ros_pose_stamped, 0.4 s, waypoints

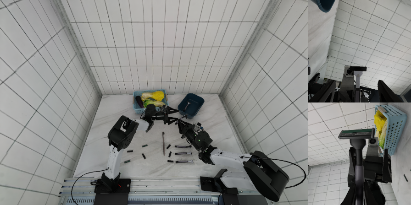R 311 -93 209, 86 50 0, -11 20 -97, 12. L 376 -86 187, 5 -100 1, 33 3 94, 62. Camera -118 61 892, 65 0 -76, 0 -100 -1
right_pose: {position: {x: 0.3108, y: -0.0930, z: 0.2088}, orientation: {x: -0.568, y: 0.420, z: -0.281, w: 0.650}}
right_gripper: {position: 0.0121}
left_pose: {position: {x: 0.3761, y: -0.0863, z: 0.1874}, orientation: {x: 0.689, y: 0.134, z: -0.104, w: 0.704}}
left_gripper: {position: 0.0616}

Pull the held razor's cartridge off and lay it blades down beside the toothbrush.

right_pose: {position: {x: 0.3101, y: -0.0917, z: 0.2073}, orientation: {x: -0.573, y: 0.415, z: -0.281, w: 0.648}}
right_gripper: {position: 0.0000}
left_pose: {position: {x: 0.3617, y: -0.1419, z: 0.1949}, orientation: {x: 0.684, y: 0.036, z: -0.148, w: 0.714}}
left_gripper: {position: 0.0615}
